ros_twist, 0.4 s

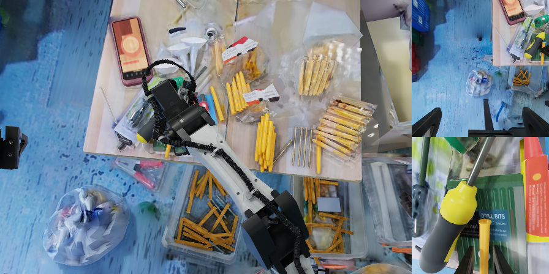R 411 90 30, 23 25 -94, -4 -96 -27, 22. L 274 357 296, 45 1 -89, 2 -100 0, 94. Camera 106 -33 975, 31 4 -95, 13 -99 0

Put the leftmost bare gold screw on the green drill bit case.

right_twist: {linear: {x: -0.003, y: -0.096, z: 0.056}, angular: {x: -0.03, y: -0.08, z: -0.16}}
right_gripper: {position: 0.017}
left_twist: {linear: {x: 0.000, y: 0.000, z: 0.000}, angular: {x: 0.00, y: 0.00, z: 0.00}}
left_gripper: {position: 0.094}
